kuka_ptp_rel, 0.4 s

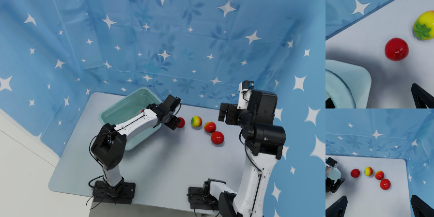R joints -6 66 112 -85 -2 -3, 231 -249 418, 76 -4 -64, -4 -100 1, 94. L joints -38 98 76 -38 -8 -2, 351 -13 132, 48 -19 -86, -54 -84 -11, 94. Camera -170 13 971, 57 1 -82, 6 -100 3

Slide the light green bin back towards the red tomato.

R: GRIP(94.6)
L: PTP_REL {A1 6.48, A2 -8.27, A3 -1.77, A4 -8.29, A5 8.33, A6 10.07}
L: GRIP(91.5)
